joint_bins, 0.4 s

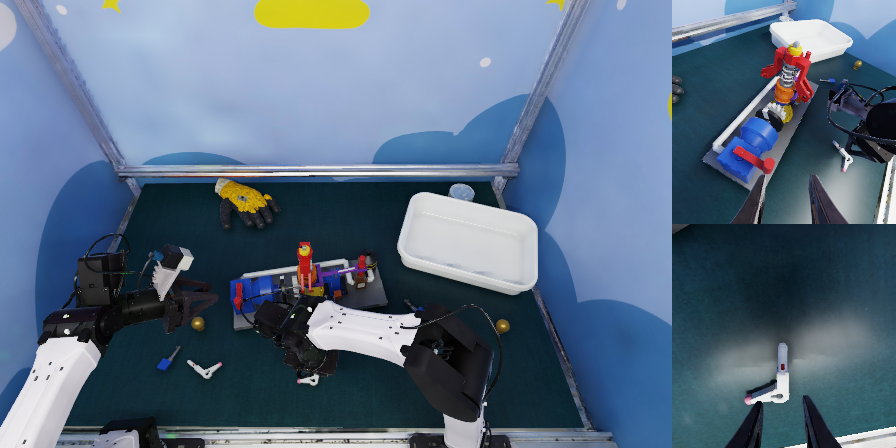R joints 63 106 76 -60 5 77, 166 -19 54, 7 -5 -100, -26 -97 3, 27. L joints 4 56 45 -37 54 30, 249 190 218, 46 -77 -45, -79 -58 18, 32. Camera -125 -58 883, 64 -1 -77, -1 -100 0

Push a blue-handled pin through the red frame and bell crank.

91 102 118 129 105 75 76 98 160 160 108 121 109 81
